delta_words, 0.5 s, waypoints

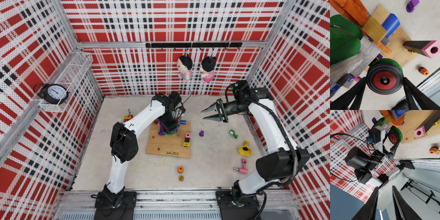R 182 531 413, -89 46 3, 33 69 -64, 31. L 25 713 471, 14 99 10, 58 0 -81, 79. Camera 880, 0 77 64, 100 0 0

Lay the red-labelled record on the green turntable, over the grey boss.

R right 1 tipaway 0 open 1 L right 1 down 4 away 1 tipaway 0 close 41
